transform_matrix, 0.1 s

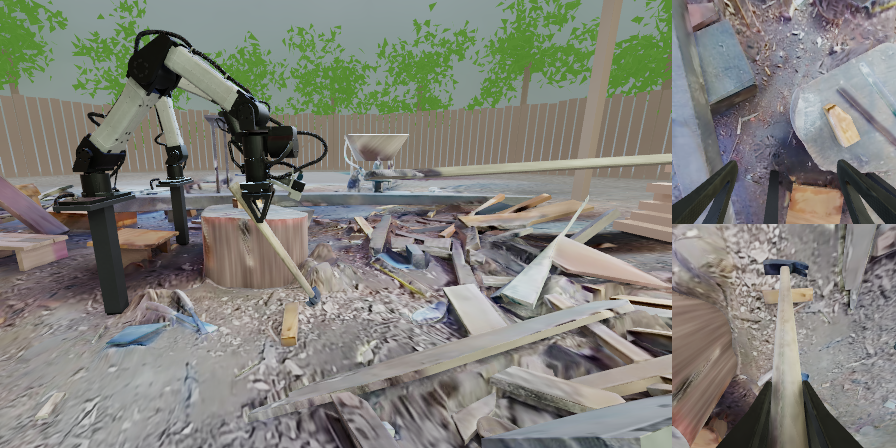R 430 -383 252, 3 0 -100, -8 -100 0, 29. L 307 266 396, 34 -1 -94, 11 -99 5, 93. Camera 523 -1158 404, 12 97 -22, 99 -12 0
right matrix: 0.996 -0.082 0.028 0.430 -0.082 -0.997 0.000 -0.383 0.028 -0.002 -1.000 0.252; gripper: 0.029
left matrix: 0.936 0.105 0.337 0.307 0.115 -0.993 -0.008 0.266 0.334 0.046 -0.941 0.396; gripper: 0.093

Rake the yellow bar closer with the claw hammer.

right matrix: 0.993 -0.073 0.090 0.417 -0.074 -0.997 0.004 -0.371 0.089 -0.010 -0.996 0.318; gripper: 0.000
left matrix: 0.936 0.104 0.336 0.307 0.114 -0.993 -0.008 0.266 0.333 0.046 -0.942 0.396; gripper: 0.094
